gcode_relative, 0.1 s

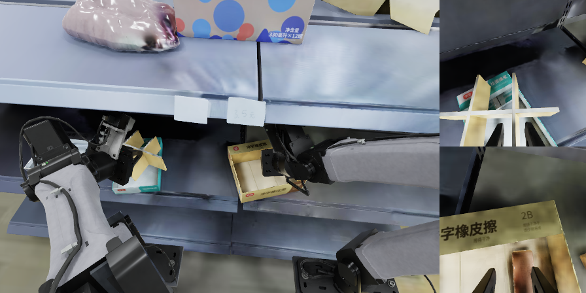R 278 -92 43, 63 5 -78, 14 -99 5, 39. L 213 266 115, 79 -26 -55, -34 -94 -4, 24. Camera -125 41 574, 64 3 -77, 8 -100 2

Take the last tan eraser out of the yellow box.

T1 G91 G1 X0.1 Y-0.3 Z-0.1 A-0.1 B0.2 C-0.1 S39.9
T2 G91 G1 X0.0 Y0.0 Z0.0 A0.0 B0.0 C0.0 S23.3
